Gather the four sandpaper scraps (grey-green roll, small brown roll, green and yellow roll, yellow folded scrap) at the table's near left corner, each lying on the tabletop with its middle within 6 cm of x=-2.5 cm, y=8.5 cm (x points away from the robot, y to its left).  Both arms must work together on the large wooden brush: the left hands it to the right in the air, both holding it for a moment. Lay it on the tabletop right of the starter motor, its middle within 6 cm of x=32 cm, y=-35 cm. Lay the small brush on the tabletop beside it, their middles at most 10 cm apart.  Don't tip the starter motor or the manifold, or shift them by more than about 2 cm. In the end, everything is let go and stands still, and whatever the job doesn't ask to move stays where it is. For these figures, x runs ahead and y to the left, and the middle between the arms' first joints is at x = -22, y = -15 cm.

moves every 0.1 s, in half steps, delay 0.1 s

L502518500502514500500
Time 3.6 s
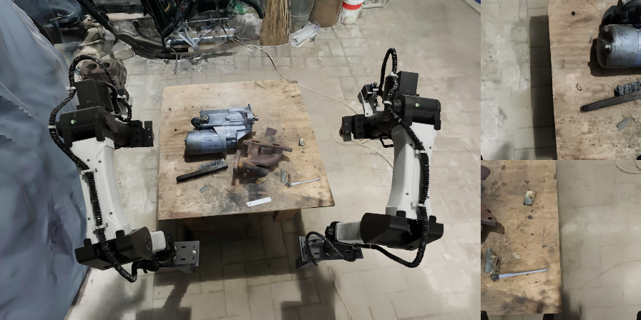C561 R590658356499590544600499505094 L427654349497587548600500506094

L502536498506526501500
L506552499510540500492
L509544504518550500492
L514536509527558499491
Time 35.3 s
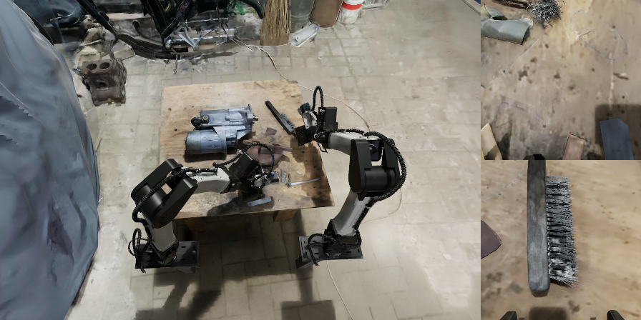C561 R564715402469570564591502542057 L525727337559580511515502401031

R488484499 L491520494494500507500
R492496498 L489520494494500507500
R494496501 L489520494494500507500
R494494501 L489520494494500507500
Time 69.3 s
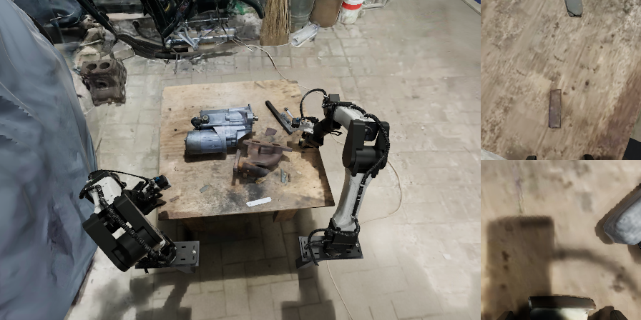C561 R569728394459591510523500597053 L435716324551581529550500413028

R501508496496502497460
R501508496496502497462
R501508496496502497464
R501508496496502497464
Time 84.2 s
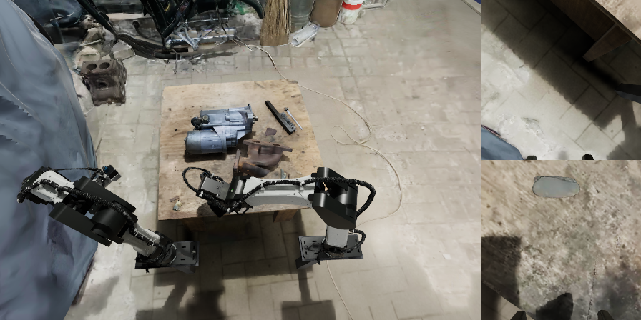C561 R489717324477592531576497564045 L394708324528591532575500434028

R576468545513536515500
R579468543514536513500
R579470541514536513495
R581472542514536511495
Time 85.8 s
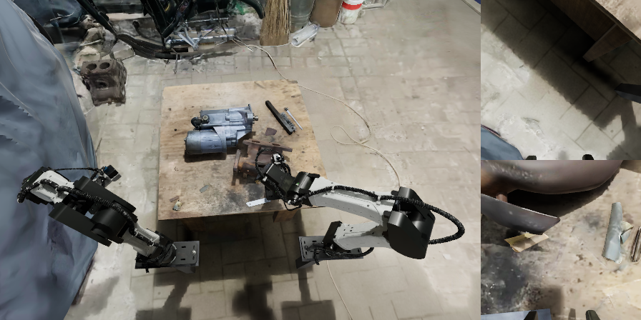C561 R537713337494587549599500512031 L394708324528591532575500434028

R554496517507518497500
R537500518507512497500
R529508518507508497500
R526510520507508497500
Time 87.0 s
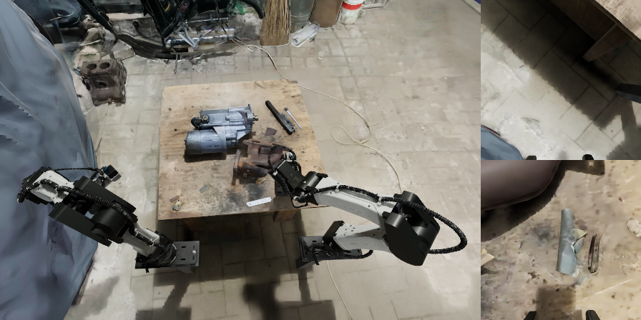C561 R545717341499586551600500502031 L394708324528591532575500434028

R508502512
R508502510
R508500510
R508500510
R508500512
R508500512
R508500512
R508500512
R508500512
R508500510
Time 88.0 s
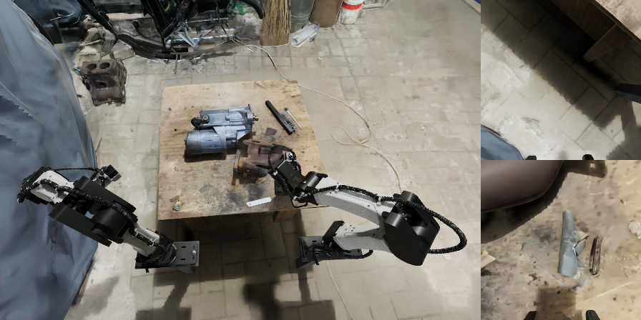C561 R545717341499586551600500502031 L394708324528591532575500434028

R507500508
R503500505
R504498503
R504500503
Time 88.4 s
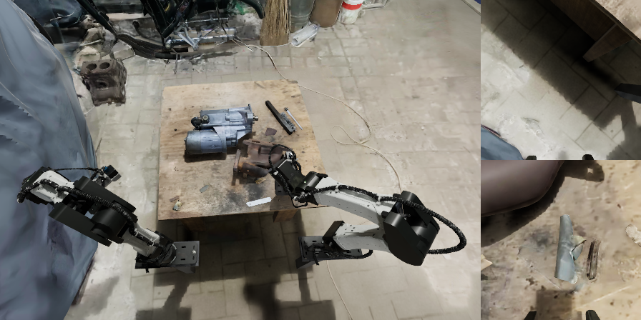C561 R545717342499585552600499502031 L394708324528591532575500434028

hold
hold
hold
hold
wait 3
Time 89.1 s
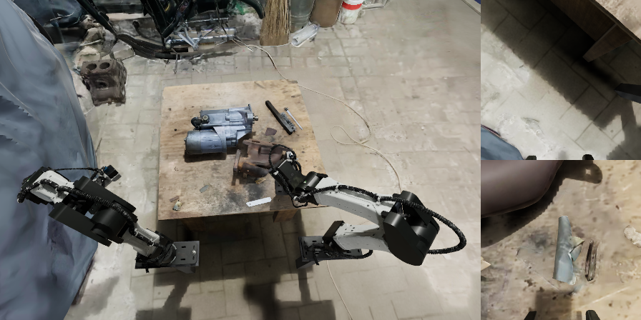C561 R546717342500585553600499502031 L394708324528591532575500434028

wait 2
R498514510
R497528522
R496538528
R490536530
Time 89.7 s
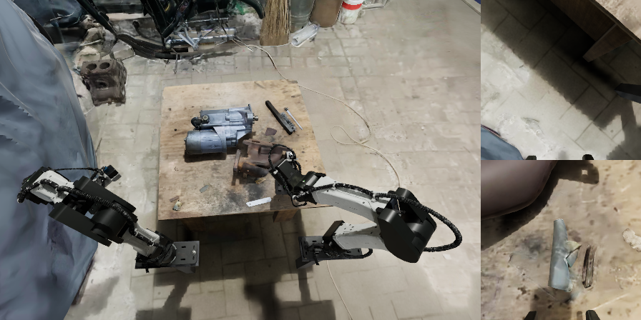C561 R547722344503585552600496500031 L394708324528591532575500434028

R483520523503496507500
R481514521502494509500
R484514517500494508500
R485514511498496508500
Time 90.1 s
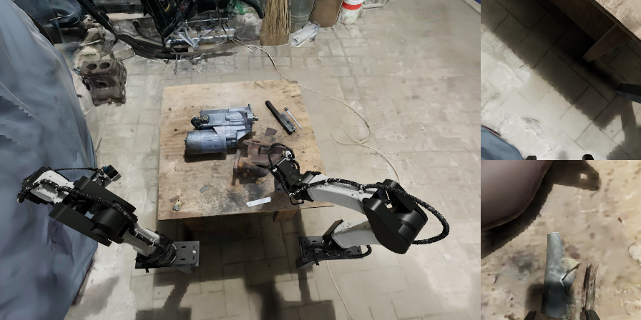C561 R547725348503584553600496500031 L394708324528591532575500434028

R484516509497496505500
R482516506498496508500
R485512505498496508500
R487514501498496508500
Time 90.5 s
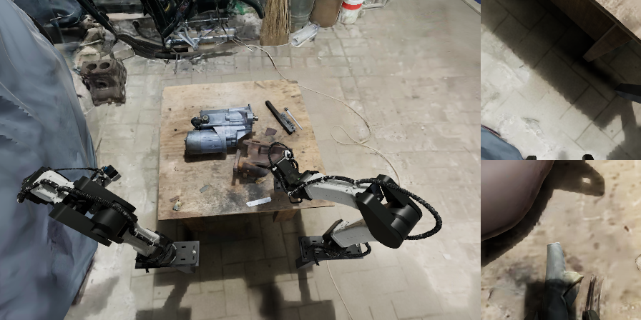C561 R547727350503584554600496500031 L394708324528591532575500434028

R488518498497496505500
R489518496495496505500
R489522492495496505500
R490528488493496505500
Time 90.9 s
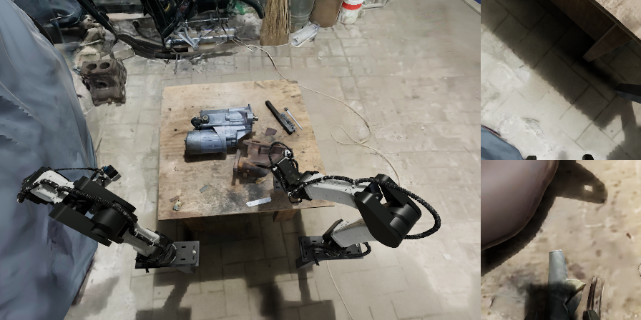C561 R546727351502583556600497500031 L394708324528591532575500434028

R491528486493496505500
R491528484491496504500
R492528482489496504500
R492528482487494503500
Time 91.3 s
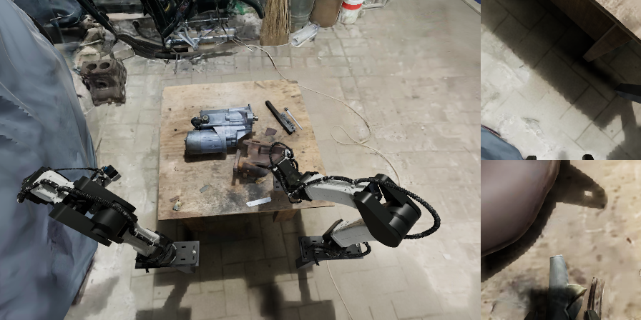C561 R546727351502582557600498500031 L394708324528591532575500434028

R492528482487494503500
R492528482487494503500
R492528482487494503500
R492526482487496503500
R492518480487496503485
R492510480487496503485
R490510480487494505476
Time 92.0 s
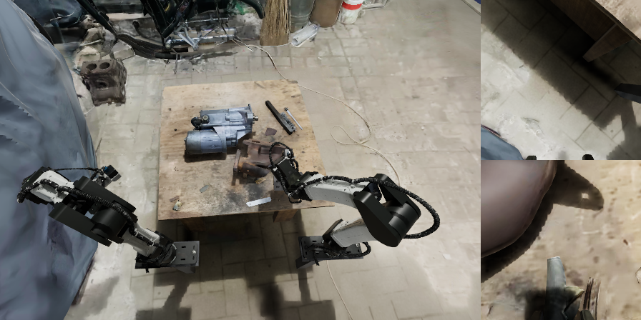C561 R546727351502582557600497500017 L394708324528591532575500434028

R492510480487494503483
R492508482489496504488
R492508482489496504488
R492508482489496504488
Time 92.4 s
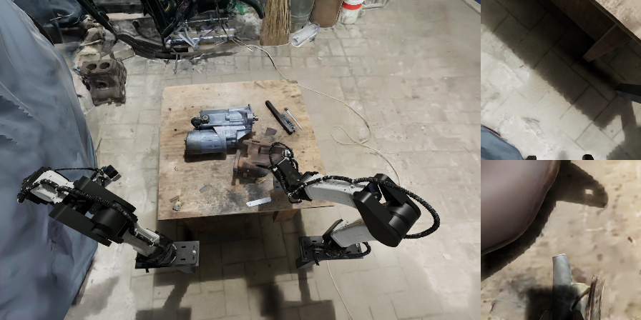C561 R546727351502582557600498500013 L394708324528591532575500434028

R491484486489496504490
R490458490489496504490
R488432491489496504490
R487408493492496507490
R489428494495496505490
R495458487493496505490
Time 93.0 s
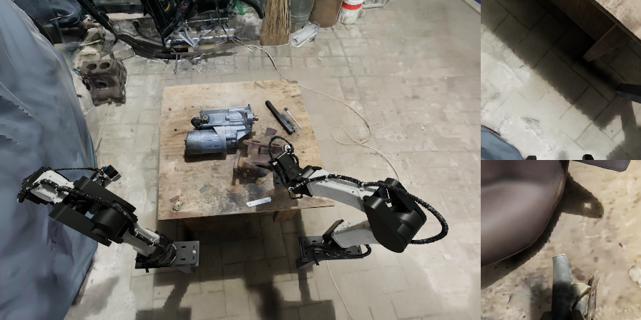C561 R545717352501583556600499501013 L394708324528591532575500434028

R499486484491496502490
R497490485491496502490
R492486490495496505490
R489484494497496505490
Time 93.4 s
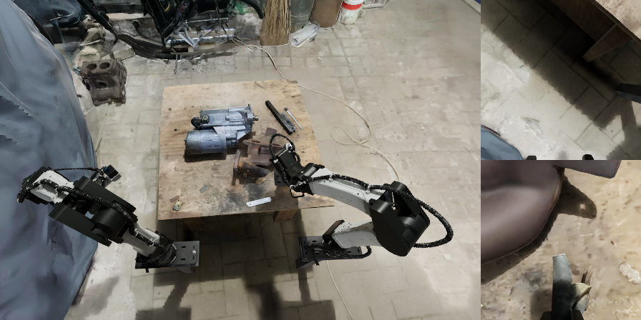C561 R546717351503584553600496501013 L394708324528591532575500434028

R489484496496496507490
R489484496496496507490
R489484496498496508490
R487482495498496508490
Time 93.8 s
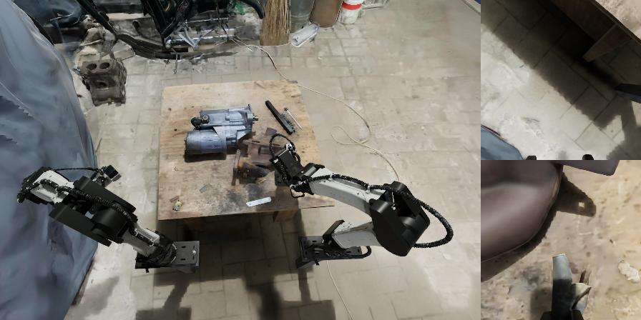C561 R546718351503585553600496501013 L394708324528591532575500434028

R487482495499498506490
R487482495498498508490
R487482495498496508490
R487482495499496506490
R487482495499496506490
R487482495498498508490
R487482495498498508490
R487482495498496508490
R487482495499496506490
R487482495499496506490
R487482495498498508490
R487482495498498508490
R487482495498498508490
R487482495499496506490
R487482495499496506490
R486482497498498508490
R486482499500498508490
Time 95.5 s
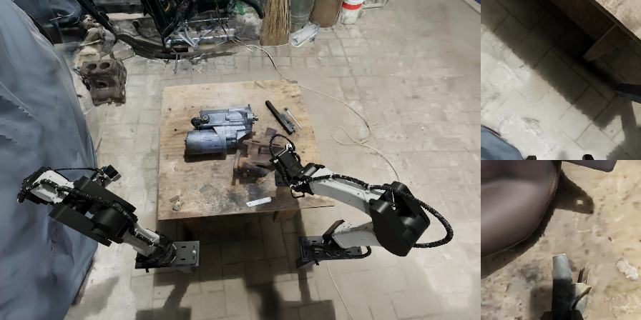C561 R547718350503585552600495501013 L394708324528591532575500434028

R486480499500498508490
R485480501500498508490
R476478479500494508490
R466478456500490508490
R454476435500486508490
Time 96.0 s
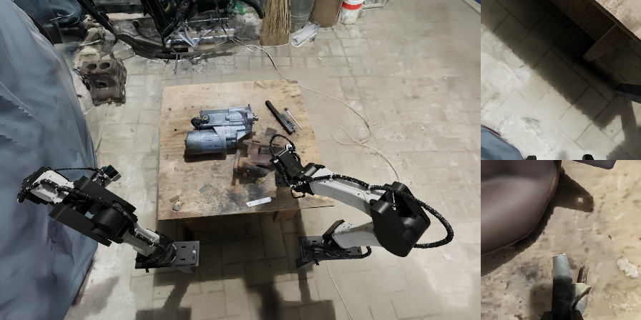C561 R545717348501585552600496503013 L394708324528591532575500434028

R455484423499484506490
R459492422498486502490
R463498425498488500490
R459500432498488498490
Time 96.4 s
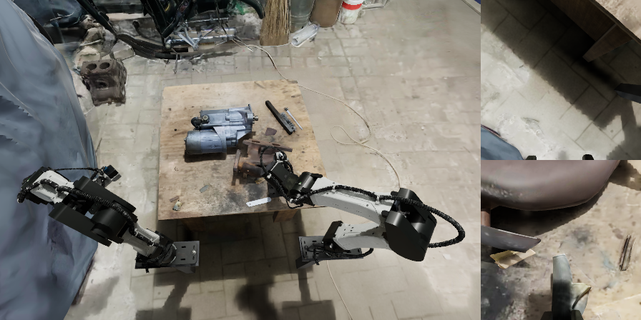C561 R535714337491585552599499517013 L394708324528591532575500434028

R454498439500486498490
R444496454500484498490
R434494464500484500490
R423490478500482500490
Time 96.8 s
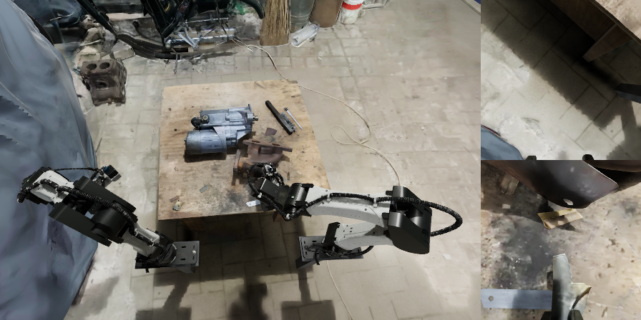C561 R527715328486585550596498529012 L394708324528591532575500434028

R416490482502480502490
R408490489502476502490
R402492492501472504490
R395492496501470506490
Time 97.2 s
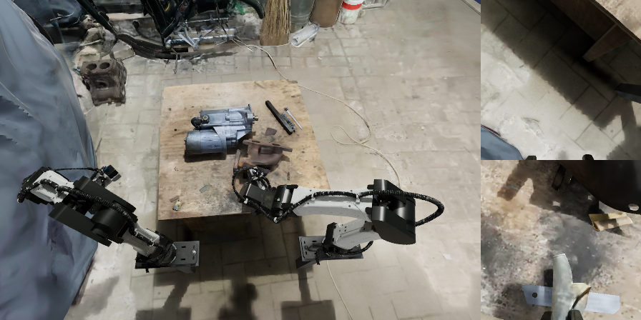C561 R516715327483586549592496538012 L394708324528591532575500434028

R391494495501466506490
R389496495499464506490
R389496495499464506490
R388496499498464508490
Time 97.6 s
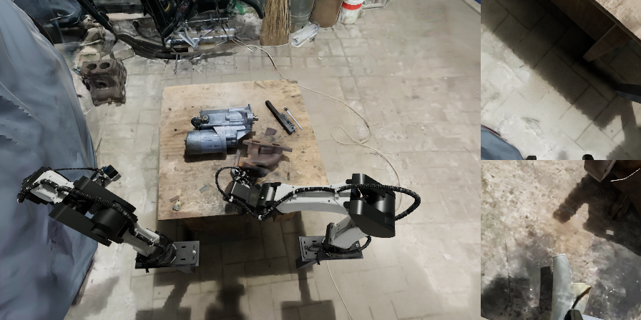C561 R502716328477586546586496551012 L394708324528591532575500434028

R388498499496464507490
R387500501497462505490
R389502503497462505490
R392502506497464505490
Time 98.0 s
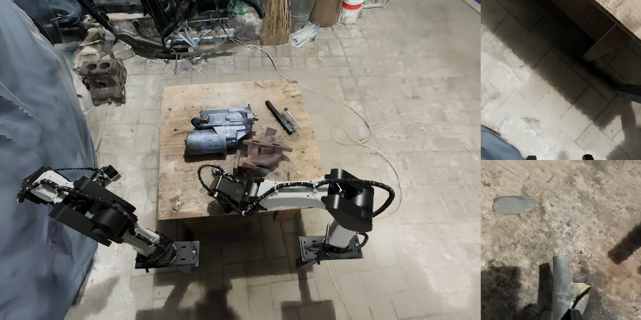C561 R487717329470586542577496563012 L394708324528591532575500434028

R394504506497464505490
R396504511497466505490
R397506515497466505490
R399510515497466505490
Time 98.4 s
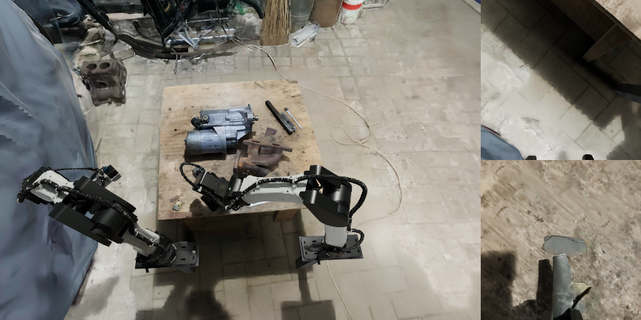C561 R473718332464586536567497574012 L394708324528591532575500434028

R401512512497466505490
R428510503495474505490
R436512501495476503490
R442514502495476503490
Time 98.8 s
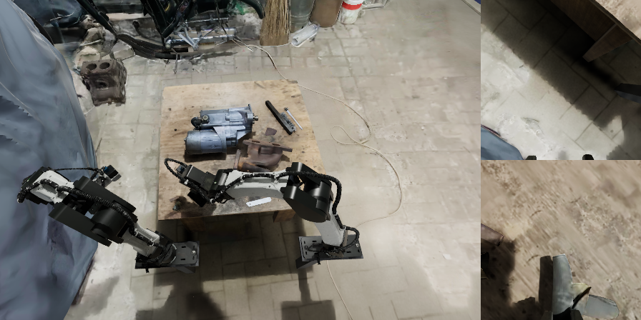C561 R462720335459585532558497582012 L394708324528591532575500434028

R440518504495478503490
R457520499494482501490
R470526496494486501490
R477528493494488501490
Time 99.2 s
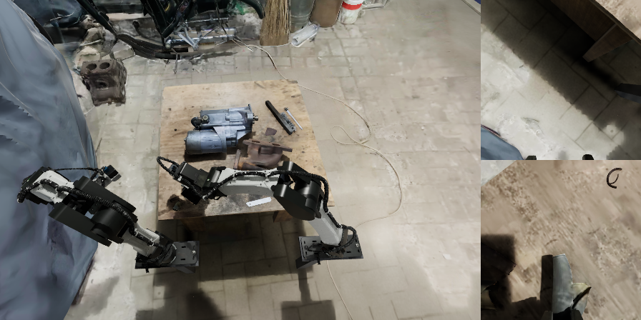C561 R456721336456585529552497585012 L394708324528591532575500434028

R479530494494490501490
R477528495495492503490
R474522497497494505490
R472518498496494507490
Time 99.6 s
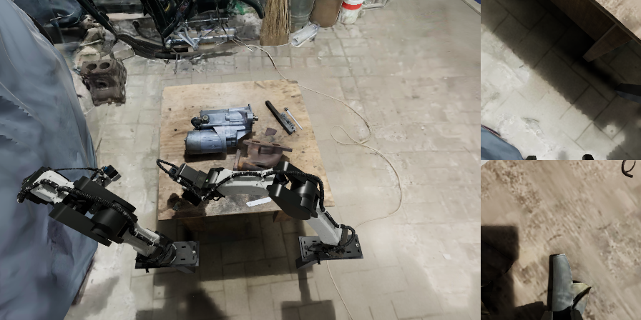C561 R456726336458587528550497587012 L394708324528591532575500434028

R472518498496494507490
R474518499496494507490
R474512497496494507490
R481518494495494503500
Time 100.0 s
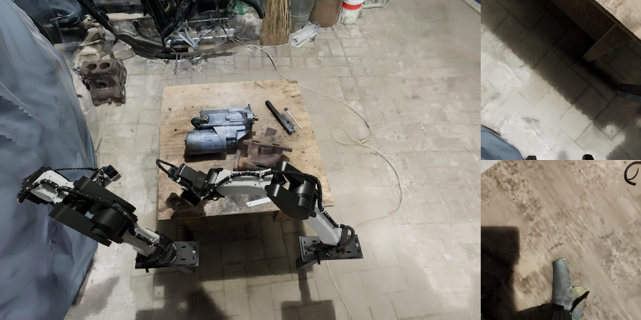C561 R455726336456586528550497587000 L394708324528591532575500434028

R483516494495496503500
R483516494495496503500
R483516494495496503500
R483514494495496503500
R483514494495496503500
R485514493495496503500
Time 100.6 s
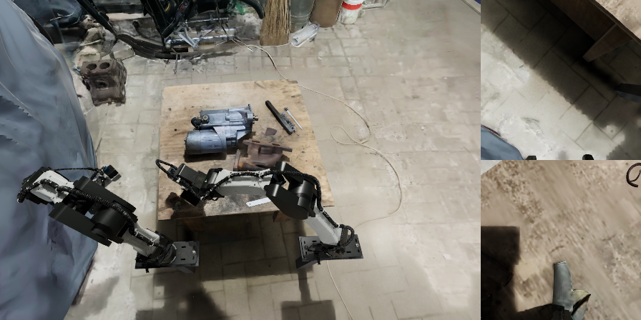C561 R454726337456585528549497587000 L394708324528591532575500434028

R487516493495496503500
R487514493495496503500
R487514493495496503500
R489514494495496503500
R489514494495496503500
R489514494495496503500
R489514494496496501500
R491514494496496501500
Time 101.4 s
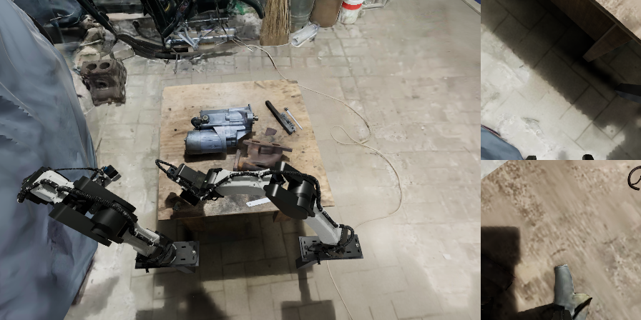C561 R454726337455585528549497587000 L394708324528591532575500434028

R491514492496496501500
R491514492496496501500
R491514492496496501500
R491514492496496501500
R493514492496496501500
R493514492496496501500
R493514492
R495514493
R495514493
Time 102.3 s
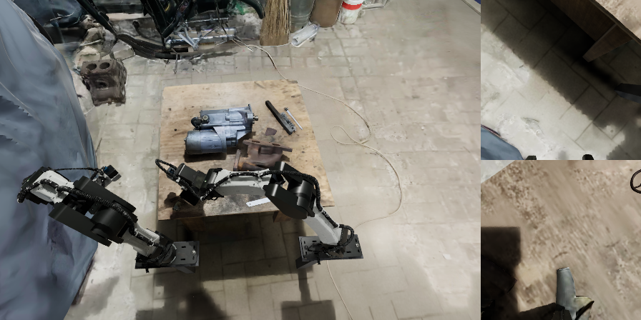C561 R453726337455585527549498587000 L394708324528591532575500434028

R495490493
R495466493
R514450493496502501514
R534438493498506502507
R565440491500510502506
R585432493503516507500
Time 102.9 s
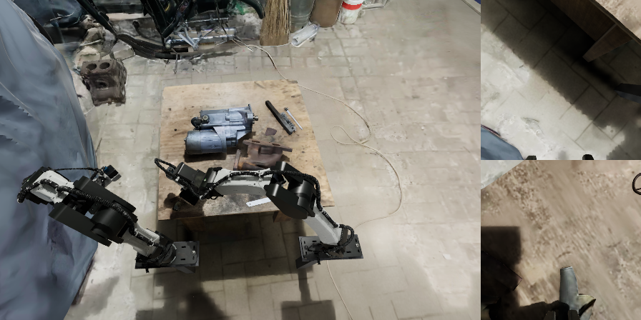C561 R456725335456586526548499588006 L394708324528591532575500434028

R592428499506520511506
R583430505508524518505
R580438511510526520508
R577442512512526521505
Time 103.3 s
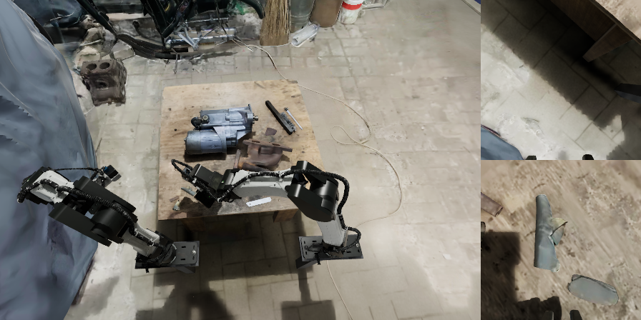C561 R471721333457586528553499585014 L394708324528591532575500434028

R576444516512526519508
R576444516514526521505
R578446516514528521508
R581450515514528519506
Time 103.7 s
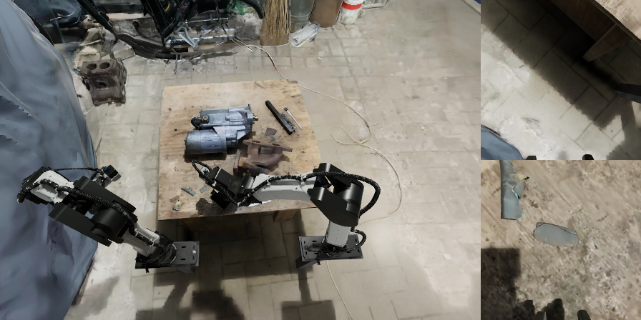C561 R485720332457584534561499580023 L394708324528591532575500434028

R579452514514528519508
R581454515514528519505
R583458513515528517508
R585458514515528517506
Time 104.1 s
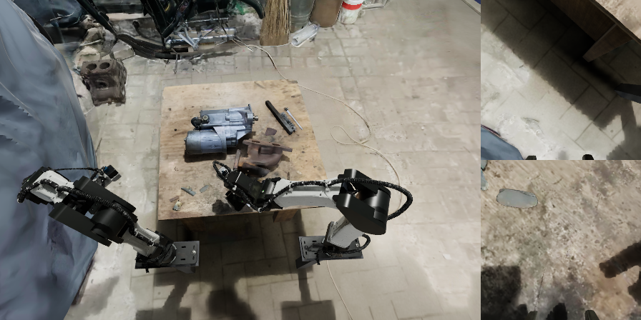C561 R498718332457581541568499574032 L394708324528591532575500434028

R585460514515528517508
R587462514515528515505
R587466512513528515508
R588470510514526513506
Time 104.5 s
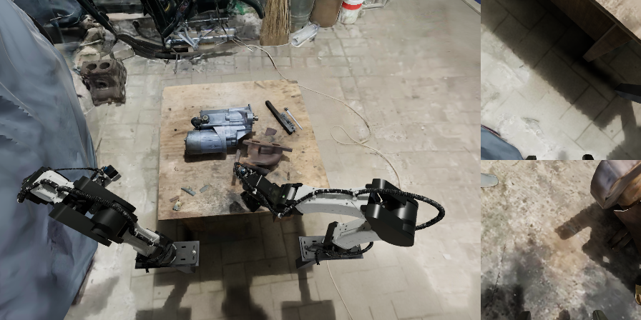C561 R511715332458577548574499567042 L394708324528591532575500434028

R592474509514528513508
R594478508512526511505
R572484507509522506500
R567494510507520504506
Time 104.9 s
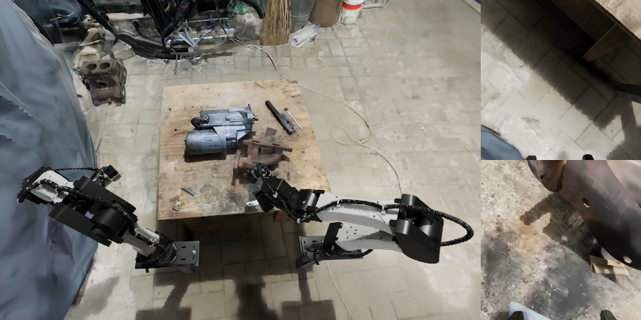C561 R523712333458572556580501560049 L394708324528591532575500434028

R565504510506520501506
R570508509506520501500
R554500507508516502500
R532502511506512501500
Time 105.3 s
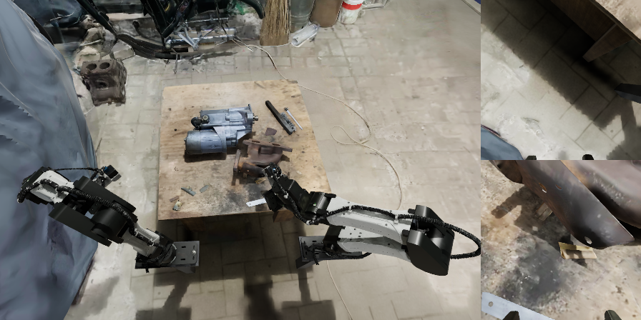C561 R530713334461570559584501555054 L394708324528591532575500434028

R519510516504510499500
R514514519504508499500
R508512518506506501500
R505508517507504504500
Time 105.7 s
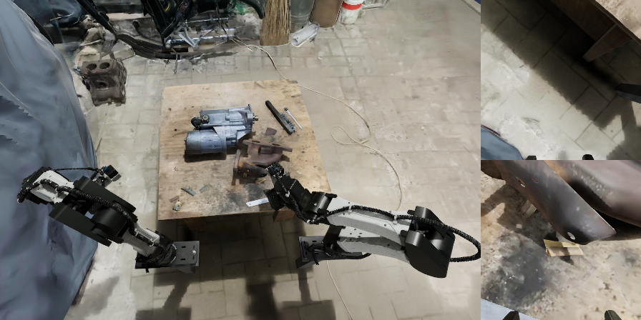C561 R532716336464572560586499552054 L394708324528591532575500434028

R499504516507502506500
R496504518507502506500
R497502514505502505500
R498496508505500505500
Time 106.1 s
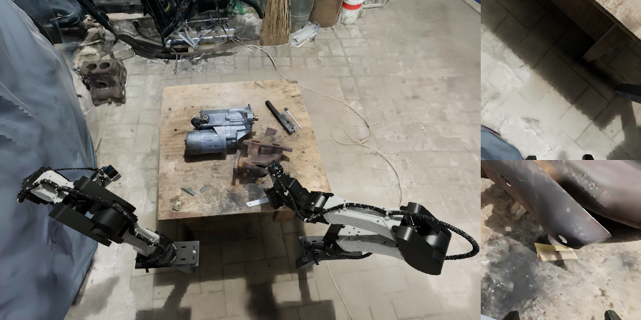C561 R531718338465571561586499551054 L394708324528591532575500434028

R499494504505500505500
R500494502505500505500
R502494500505500505500
R502496500
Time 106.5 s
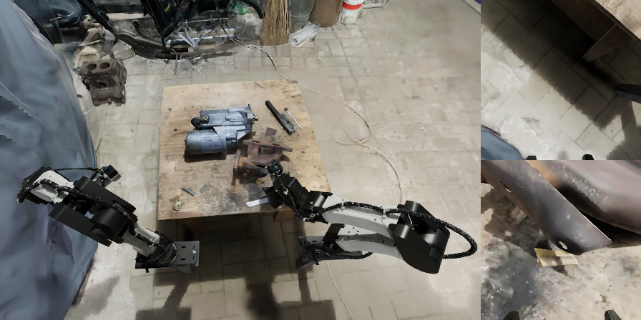C561 R531718339464570562586500551054 L394708324528591532575500434028

R504496501
R502494500
R504496501
R504496501
R504496499
R504496499
R504496499
R504496499
R504496499
R504496499
R502496498
R502494500
